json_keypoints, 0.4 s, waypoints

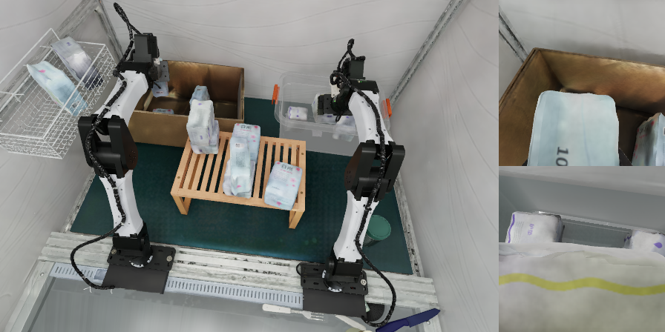R 544 -265 188, 53 10 -84, 14 -99 -3, 75. L 583 366 252, 76 26 -59, 28 -96 -7, 49. Camera -167 -34 879, 53 3 -85, 11 -99 3
{"right": {"points": [480.8, -277.0, 288.7, 537.7, -218.0, 189.2, 550.5, -311.6, 185.9]}, "left": {"points": [492.4, 334.4, 323.7, 593.0, 333.0, 249.9, 574.0, 399.1, 254.8]}}

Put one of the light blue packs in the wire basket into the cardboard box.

{"right": {"points": [512.8, -274.0, 211.1, 556.2, -231.0, 99.5, 558.9, -315.2, 99.9]}, "left": {"points": [548.7, 382.7, 238.2, 639.6, 368.5, 156.0, 630.8, 425.6, 156.7]}}
